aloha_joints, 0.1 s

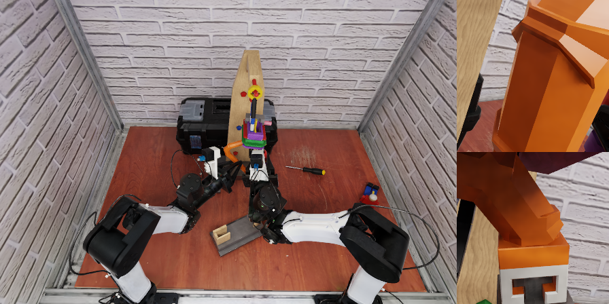R joints 55 101 50 63 60 -23, 370 -44 259, 99 -11 10, -13 -97 21, 36. L joints -30 96 36 67 16 -24, 372 32 225, 68 -72 12, -70 -60 39, 16. Camera -116 65 887, 63 -1 -78, 1 -100 1
[-0.527, 1.684, 0.633, 1.171, 0.283, -0.427, 0.17, 0.958, 1.761, 0.878, 1.105, 1.044, -0.404, 0.39]

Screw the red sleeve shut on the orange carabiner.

[-0.536, 1.679, 0.631, 1.168, 0.269, -0.425, 0.01, 0.894, 1.601, 0.779, 0.927, 0.776, -0.280, 0.35]
